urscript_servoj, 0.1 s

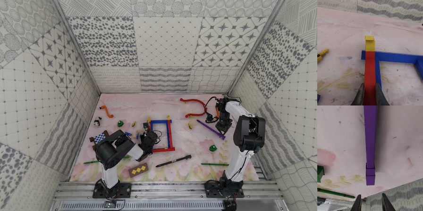R joints -6 114 88 -76 15 -50, 321 -383 69, -23 -24 -94, 71 -70 0, 31. L joints -44 106 30 45 -39 -28, 349 116 41, 91 -1 -41, 4 -99 12, 16. Camera -118 57 881, 64 -1 -77, 0 -100 0
servoj([-0.0999, 1.9863, 1.5444, -1.3203, 0.2586, -0.8715]) # right
rq_move(170) # right
servoj([-0.7730, 1.8498, 0.5231, 0.7838, -0.6818, -0.4882]) # left
rq_move(209) # left

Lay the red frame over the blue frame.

rq_move(168) # right
servoj([-0.7895, 1.8591, 0.5408, 0.7595, -0.7119, -0.4653]) # left
rq_move(255) # left
